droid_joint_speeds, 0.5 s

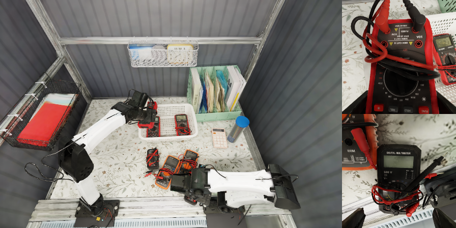R joints 79 65 43 -69 6 104, 44 -158 77, 9 -5 -100, -42 -91 1, 87. L joints -31 105 96 -46 -8 -20, 419 73 195, 55 -19 -82, -18 -98 11, 76. Camera -119 -49 873, 63 -1 -78, -3 -100 0

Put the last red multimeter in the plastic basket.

[0.00, 0.00, 0.00, 0.00, 0.00, 0.00, 0.00, -0.24, 0.52, 0.53, -0.24, -0.27, -0.33, 0.58]
